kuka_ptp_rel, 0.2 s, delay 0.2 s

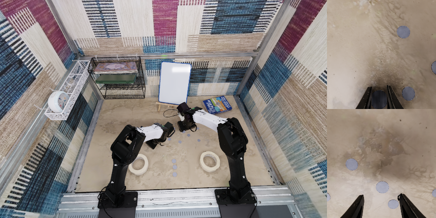R joints 30 122 92 -45 2 11, 406 -80 44, 23 9 -97, 32 -95 -2, 49. L joints -39 119 75 -49 -34 -97, 332 156 14, 30 46 -83, 84 -55 0, 23. Camera -120 55 908, 63 0 -78, -3 -100 -2

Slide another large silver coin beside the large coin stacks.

R: PTP_REL {A1 -0.01, A2 0.52, A3 -0.06, A4 0.07, A5 -0.20, A6 -0.04}
R: GRIP(48.6)
L: PTP_REL {A1 -3.55, A2 1.91, A3 2.98, A4 -2.32, A5 0.12, A6 -1.79}
L: GRIP(22.5)
